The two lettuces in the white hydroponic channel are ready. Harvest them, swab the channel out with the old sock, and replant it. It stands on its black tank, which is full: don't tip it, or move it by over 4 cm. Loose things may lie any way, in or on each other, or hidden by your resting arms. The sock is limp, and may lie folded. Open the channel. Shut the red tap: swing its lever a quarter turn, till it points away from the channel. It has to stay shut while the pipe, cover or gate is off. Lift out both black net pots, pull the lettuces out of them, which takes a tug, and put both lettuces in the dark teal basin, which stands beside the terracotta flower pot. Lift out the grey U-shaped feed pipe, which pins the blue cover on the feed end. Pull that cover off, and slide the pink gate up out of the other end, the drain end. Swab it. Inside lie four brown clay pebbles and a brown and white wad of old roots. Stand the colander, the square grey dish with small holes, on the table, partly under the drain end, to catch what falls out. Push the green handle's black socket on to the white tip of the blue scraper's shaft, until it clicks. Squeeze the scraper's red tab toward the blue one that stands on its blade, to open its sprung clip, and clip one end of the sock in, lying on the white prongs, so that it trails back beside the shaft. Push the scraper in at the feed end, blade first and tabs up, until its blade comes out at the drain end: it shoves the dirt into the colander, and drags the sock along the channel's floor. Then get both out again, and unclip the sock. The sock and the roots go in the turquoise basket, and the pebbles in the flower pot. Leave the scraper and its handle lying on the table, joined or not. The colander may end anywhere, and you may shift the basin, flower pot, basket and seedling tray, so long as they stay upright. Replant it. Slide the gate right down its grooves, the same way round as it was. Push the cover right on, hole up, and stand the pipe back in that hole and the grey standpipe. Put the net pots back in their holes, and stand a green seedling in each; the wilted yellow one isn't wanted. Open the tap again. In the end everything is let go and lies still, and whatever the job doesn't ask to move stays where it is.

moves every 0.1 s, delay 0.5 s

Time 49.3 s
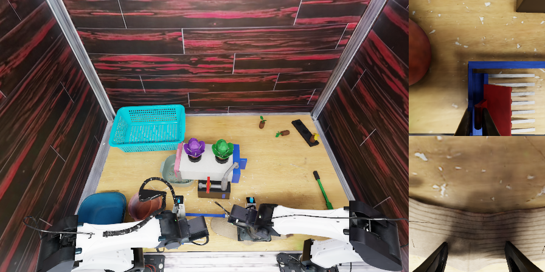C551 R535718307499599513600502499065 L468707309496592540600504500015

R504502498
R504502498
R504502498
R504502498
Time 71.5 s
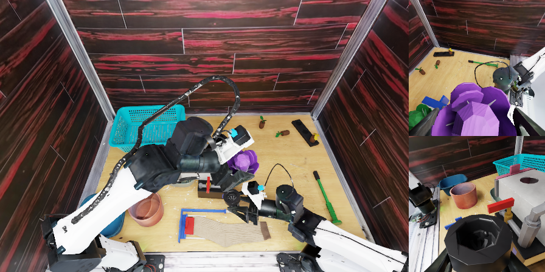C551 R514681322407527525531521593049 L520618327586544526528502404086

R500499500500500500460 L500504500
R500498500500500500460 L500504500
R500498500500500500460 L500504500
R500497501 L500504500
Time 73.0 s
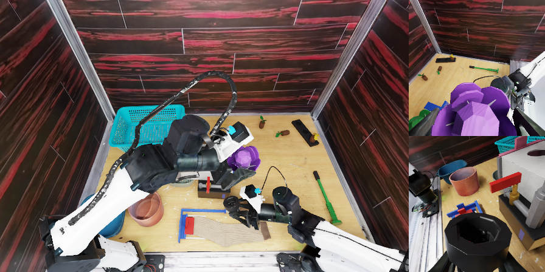C551 R515686320408533522531526591044 L520614327588540527528503404086

hold
hold
hold
R512496510498507498490 L482509504489488502490
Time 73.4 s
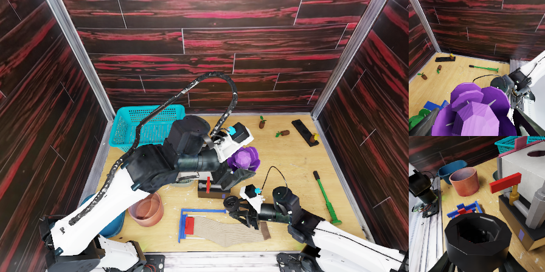C551 R515686320408533522531526591044 L520615326587541527528503404086

R524492520495513496490 L465519507477477504490
R536478539496521496490 L443526510469465505490
R543469553498526497490 L428528512466457505490
R545472564499527498490 L419531512466451504490
R544478569501527498490 L416535511467449503490
R539490574501525498490 L415541509468446502490
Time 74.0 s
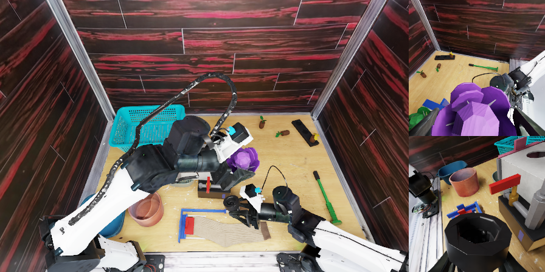C551 R516684322409534526535526590044 L517617326585544528533496406086

R534494578504522498490 L415543508470445502490
R527501583506520497490 L415543505473444501490
R522499585510518498490 L414542503476443501490
R513504586512515497490 L414541500480442501490
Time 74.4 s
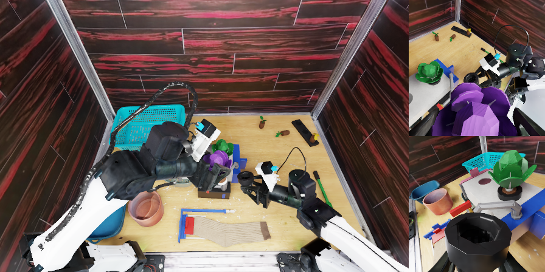C551 R530669343421531552560524576044 L495624328569557544567470432086

R510510585513513497490 L414539497482442501490
R505516584514513496490 L415538493485442501490
R502519583515512496490 L416536490486442502490
R499520581516513496490 L420534485488442502490
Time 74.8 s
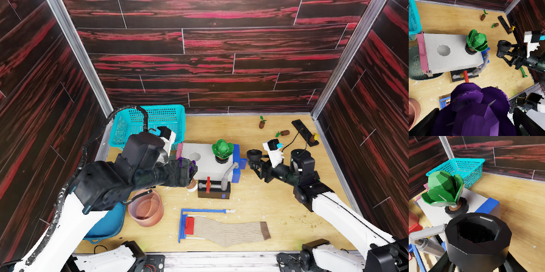C551 R538673369434535567575524561044 L471635330543571556589458485086

R497521580517514496490 L422532482489442502490
R494522577519516496490 L426531476490443503490
R489524573520517495490 L428530472490443503490
R484527559518515496490 L433529469489443503490
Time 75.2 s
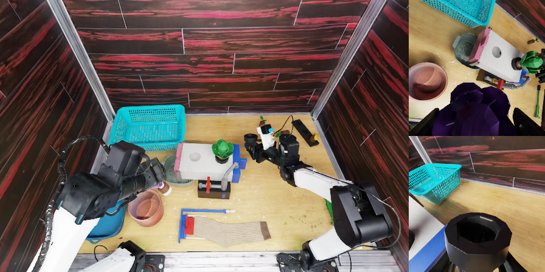C551 R539683395443534575582519554044 L446646329511580559580458543086

R481529547516513496490 L435528466489443503490
R490517527511510497490 L440528464488443504490
R499505514508507498490 L442530463487443504490
R506495504506506499490 L445530466484445504490
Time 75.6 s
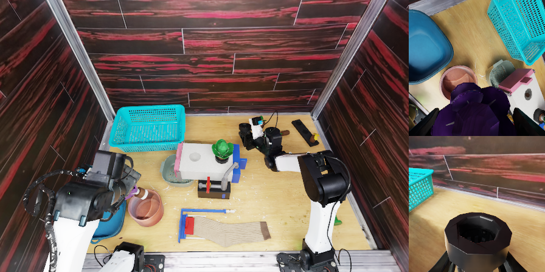C551 R535695420454525585589509545044 L424655323480585548541462583086

R507492503505505499490 L446529469483446504490
R506496502503504499490 L452524479482456503490
R505499502502503498490 L458521485481465501490
R504500501502502499490 L473511488486479502490
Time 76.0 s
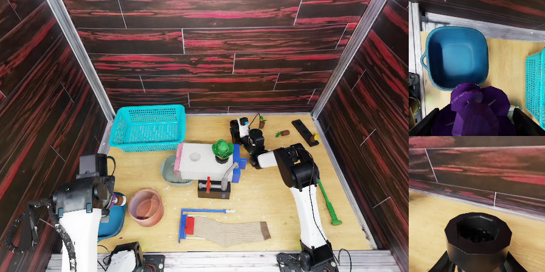C551 R529704431460518590592503540044 L408663316462589526492469595086

R503501500 L485499489492488504490
R502502500 L493490489496495506490
R501505499 L495490488495496505490
R500506499 L496491488495497504490
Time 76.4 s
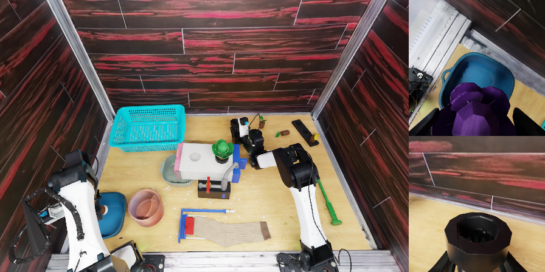C551 R530702432463515592593502537044 L392673310461591489445486582086

R500506499 L496491488494498504490
R500506499 L497493488494498503490
R500506499 L499495489495499501490
R499505499 L501498492496499500490
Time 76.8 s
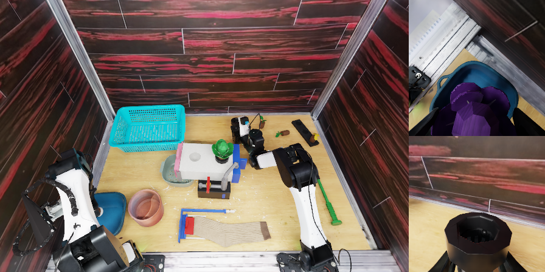C551 R530701432464513593593500536044 L388677311464591480435490575086

R500504499 L501499496
R500502499
hold
hold
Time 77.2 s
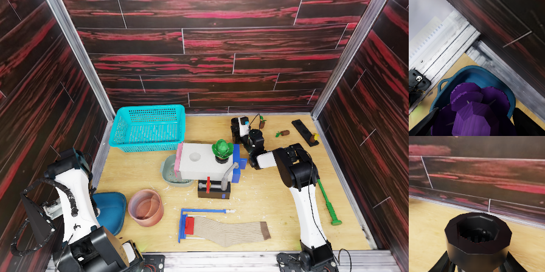C551 R531701432464513593593500536044 L387675309461589476433490574086

L500501502
L500501502
L500501502
L500501502
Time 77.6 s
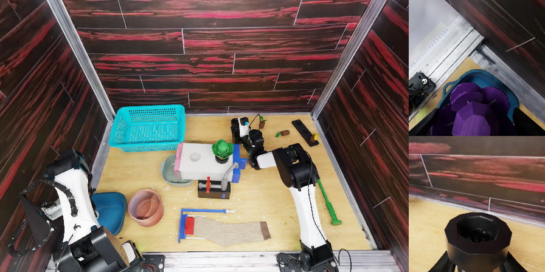C551 R531702432464513593593500536044 L387674307461588474433492574086

L500501501
L500501501
L501501501
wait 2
R499508500 L496512506502501501490
R499517501501500500490 L492524511504501502490
R500523501 L491540512504501502490
R500525501 L492549511503501501490
R500515502501500500490 L493549509
R499505503 L494546508502500500490
R499503503 L496537503500500500490
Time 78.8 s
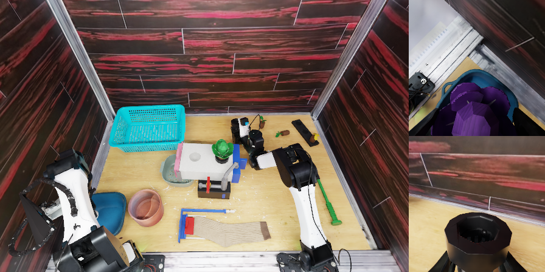C551 R531703432464514592593500536044 L386675308460588475433491574086

R499503503 L499530499499500499490
R499503503500500500533 L500518498
R499503503500500500533 L500510498
R499503503500500500529 L500506498
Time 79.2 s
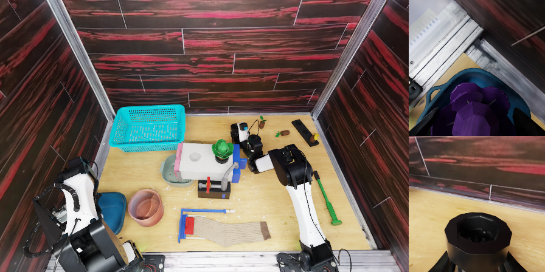C551 R531711431465515592593500536044 L385689309460588475433491574086

R499503503 L501506497
R500500502 L501506496
L501504497
L501502498
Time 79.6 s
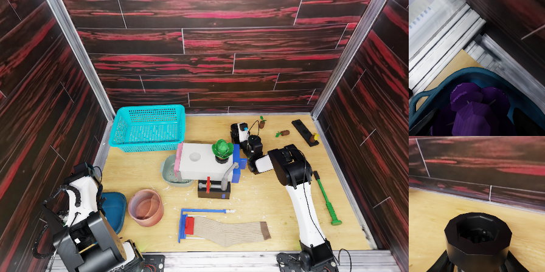C551 R531711432465514592593500536060 L385697310461588474433492574086

L500501499500501499514
L501501499500500499510
L501500500500500499509
hold
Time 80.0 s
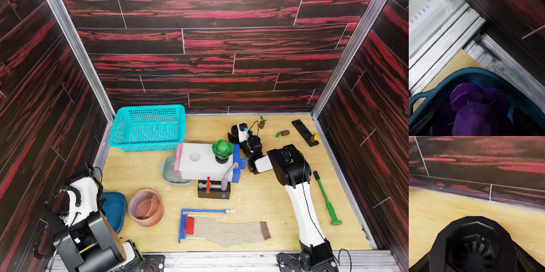C551 R531712432465514592593500536075 L385698309461588474433492574086

hold
hold
hold
hold
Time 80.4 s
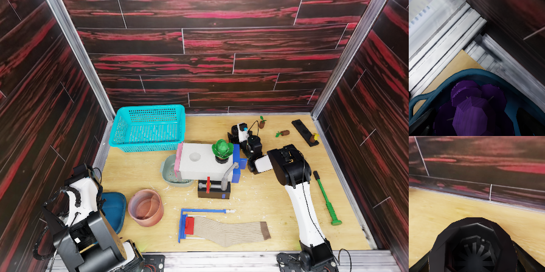C551 R531712432465514592593500536075 L385698309461588474433492574094

hold
hold
R504493488501500500500 L506486496497499499500
R508486477502500501500 L512472492495499497500
R512483466501500500500 L516457497496501498500
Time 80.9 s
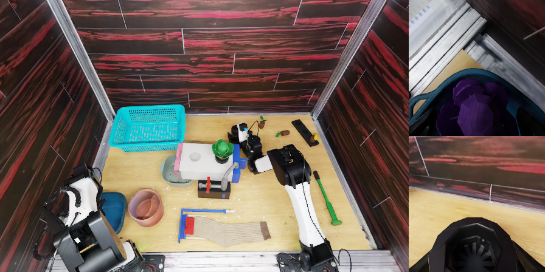C551 R531712432465514592593500536075 L385698309461589474433492574094

R513479463500500500500 L520448502498504499500
R509478475 L532455509501515500500
R504476488504500501500 L542464514502524500500
R501478497505500501500 L556478519502537500500
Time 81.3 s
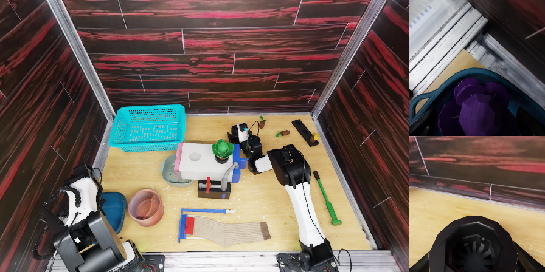C551 R531713431465514592593501536075 L385697309462589473433494574094

R500481498505500501500 L562484525503545499500
R501482498504500501500 L567487529503550498500
R501482498504500501500 L568487530502551498500
R500484498504500501500 L570485531501552498500
